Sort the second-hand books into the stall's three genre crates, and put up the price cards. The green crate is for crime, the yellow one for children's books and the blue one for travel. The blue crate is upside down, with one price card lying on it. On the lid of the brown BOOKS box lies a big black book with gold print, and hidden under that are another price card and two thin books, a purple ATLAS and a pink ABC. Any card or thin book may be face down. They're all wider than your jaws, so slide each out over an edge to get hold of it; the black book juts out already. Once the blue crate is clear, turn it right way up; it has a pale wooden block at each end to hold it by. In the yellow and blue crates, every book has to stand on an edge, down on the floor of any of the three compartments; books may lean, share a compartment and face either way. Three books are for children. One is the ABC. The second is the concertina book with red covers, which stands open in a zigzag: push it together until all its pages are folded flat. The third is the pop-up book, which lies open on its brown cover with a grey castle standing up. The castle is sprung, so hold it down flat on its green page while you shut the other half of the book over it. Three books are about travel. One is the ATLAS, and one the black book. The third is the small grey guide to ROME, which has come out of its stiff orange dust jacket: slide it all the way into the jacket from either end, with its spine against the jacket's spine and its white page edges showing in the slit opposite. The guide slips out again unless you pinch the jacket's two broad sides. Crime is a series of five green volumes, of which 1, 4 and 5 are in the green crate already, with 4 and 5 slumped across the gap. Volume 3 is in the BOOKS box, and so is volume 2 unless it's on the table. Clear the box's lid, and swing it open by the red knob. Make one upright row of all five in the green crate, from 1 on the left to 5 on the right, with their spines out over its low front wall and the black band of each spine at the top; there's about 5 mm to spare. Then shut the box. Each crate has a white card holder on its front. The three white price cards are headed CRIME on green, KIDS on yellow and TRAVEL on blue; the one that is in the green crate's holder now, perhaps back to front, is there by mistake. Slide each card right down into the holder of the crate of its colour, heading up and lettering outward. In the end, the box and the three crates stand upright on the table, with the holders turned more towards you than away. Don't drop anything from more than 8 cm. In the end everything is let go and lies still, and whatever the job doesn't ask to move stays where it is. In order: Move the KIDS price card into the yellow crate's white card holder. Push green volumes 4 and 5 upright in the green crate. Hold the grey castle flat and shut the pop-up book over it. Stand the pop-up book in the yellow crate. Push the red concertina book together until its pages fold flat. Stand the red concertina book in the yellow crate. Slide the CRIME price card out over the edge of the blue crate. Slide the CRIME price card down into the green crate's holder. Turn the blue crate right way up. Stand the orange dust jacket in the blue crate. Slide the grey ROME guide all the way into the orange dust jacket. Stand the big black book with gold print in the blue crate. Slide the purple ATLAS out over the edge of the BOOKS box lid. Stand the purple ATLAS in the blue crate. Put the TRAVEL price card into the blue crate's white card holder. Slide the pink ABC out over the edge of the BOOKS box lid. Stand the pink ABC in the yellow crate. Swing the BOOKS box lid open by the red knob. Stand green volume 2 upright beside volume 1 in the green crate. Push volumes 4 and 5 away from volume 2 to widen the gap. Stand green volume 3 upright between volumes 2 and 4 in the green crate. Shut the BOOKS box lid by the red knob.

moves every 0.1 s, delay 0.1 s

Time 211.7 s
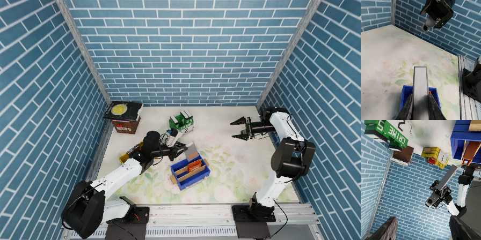C550 R567661368407535511502533406064 L510669347591528530538469413020

L507504483500496500490
L503505487499496499490
L501505491499495499490
L500506493499495499490
L499506493499496499490
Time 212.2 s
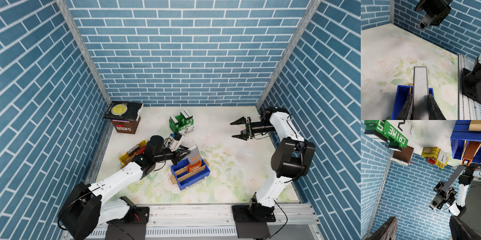C550 R567661368407535511502533406064 L513669343590529531540470413020

L499506494
L497506497
L497505497
L498504497
L497504498501499498490
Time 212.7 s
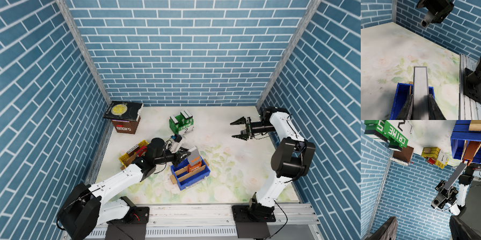C550 R567661368407535511502533406064 L513671342589530534542470414020

L496506498
L496507498501499499490
L496507498
L497506498
L497506498
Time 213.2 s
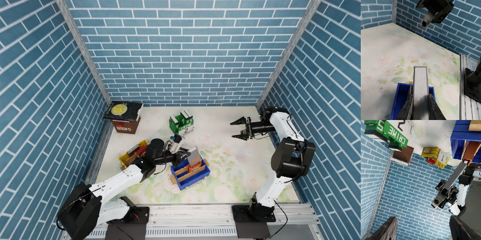C550 R567661368407535511502533406064 L513672342589529534542471414020

L497506498
L497506498
L497506498
L497505498
hold
